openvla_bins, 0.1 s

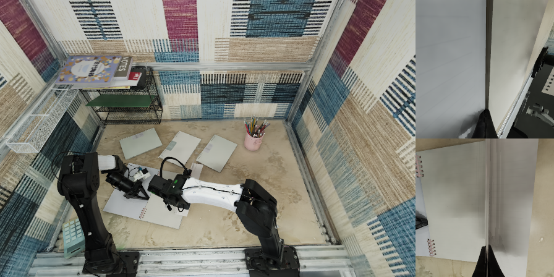R -117 252 832, -9 34 94, 95 31 -3, 3. L -286 276 928, 75 60 30, 60 -40 -70, 0. Camera 905, 0 -63 -78

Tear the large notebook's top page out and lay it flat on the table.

135 127 127 128 129 127 0 128 128 128 129 127 128 0
